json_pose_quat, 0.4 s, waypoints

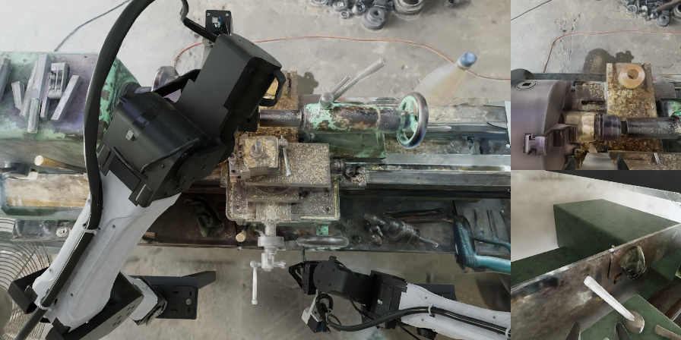R 77 -37 937, 14 61 -78, -3 79 61, 21. L 354 111 1301, 72 0 -69, -1 -100 -1, 24. Camera 102 52 1722, 28 2 -96, 2 -100 -2
{"right": {"position": [0.077, -0.037, 0.937], "rotation": [0.073, 0.007, 0.943, 0.325], "gripper": 0.021}, "left": {"position": [0.354, 0.111, 1.301], "rotation": [0.005, -0.920, 0.006, -0.391], "gripper": 0.024}}

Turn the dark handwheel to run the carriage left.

{"right": {"position": [0.081, -0.064, 0.906], "rotation": [0.080, 0.021, 0.962, 0.262], "gripper": 0.020}, "left": {"gripper": 0.000}}
